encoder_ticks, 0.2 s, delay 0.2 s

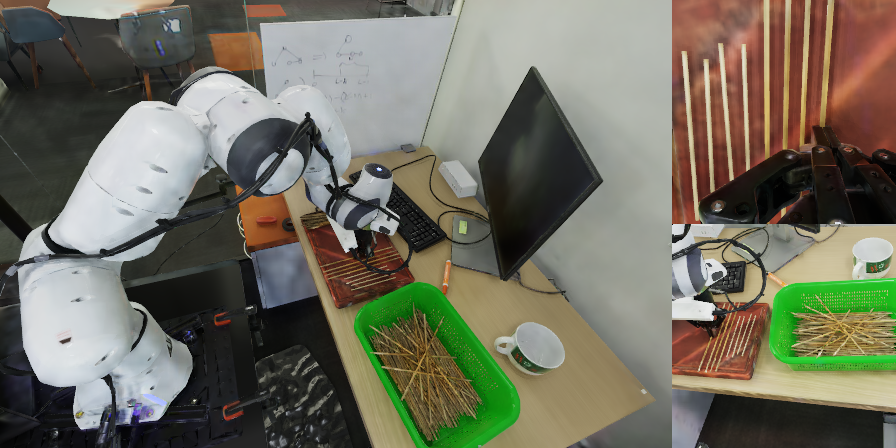R joints 16 44 5 -110 -6 152 20, 557 227 48, -4 1 -100, -7 100 2, 3. Camera 249 -327 875, 25 62 -74, 95 -31 6
2234,2549,2105,794,1984,3779,2274,3

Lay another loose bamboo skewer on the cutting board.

2250,2554,2091,795,1970,3801,2298,0
